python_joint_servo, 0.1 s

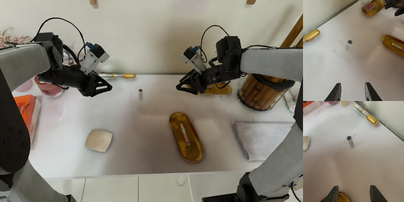R joints -3 98 65 -30 -48 -42, 388 -125 132, 35 73 -59, 82 -54 -18, 44. L joints 5 98 73 -45 48 50, 380 142 156, 30 -72 -63, -83 -52 19, 34. Camera -45 57 558, 64 -11 -76, -13 -99 4
right.servo_j([-0.054, 1.711, 1.141, -0.520, -0.836, -0.729])
right.gripper.move(0.044)
left.servo_j([0.094, 1.711, 1.282, -0.788, 0.833, 0.864])
left.gripper.move(0.034)

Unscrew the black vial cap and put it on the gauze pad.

right.servo_j([-0.007, 1.905, 1.261, -0.476, -1.015, -0.932])
left.servo_j([0.054, 1.888, 1.430, -0.799, 1.006, 1.091])
